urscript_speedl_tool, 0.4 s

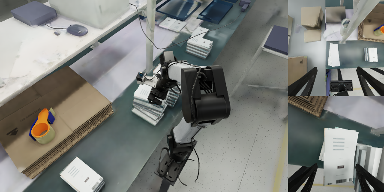R 56 663 556, -31 91 29, 34 -18 92, 93. L -468 412 -116, -40 87 30, 58 -1 81, 94. Camera 834, 1 77 63, 100 -1 0

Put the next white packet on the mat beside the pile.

speedl(in_tool([-0.004, 0.026, 0.030, 0.03, -0.01, 0.03]), a=5) # right
rq_move(0) # right
speedl(in_tool([0.000, 0.000, 0.000, 0.00, 0.00, 0.00]), a=5) # left
rq_move(0) # left
